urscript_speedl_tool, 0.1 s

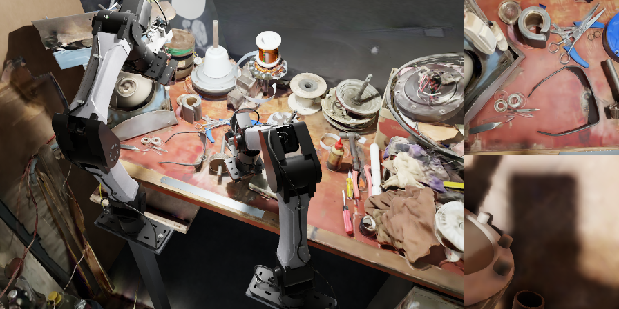R 32 984 740, -11 97 23, 91 0 43, 41. L -192 678 838, 19 87 45, 90 2 -43, 92. Camera 999, 0 77 64, 100 0 0

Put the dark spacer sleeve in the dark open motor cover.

speedl(in_tool([-0.020, 0.005, 0.000, -0.02, -0.05, 0.03]), a=5) # right
rq_move(139) # right
speedl(in_tool([0.000, 0.000, 0.000, 0.00, 0.00, 0.00]), a=5) # left
rq_move(0) # left
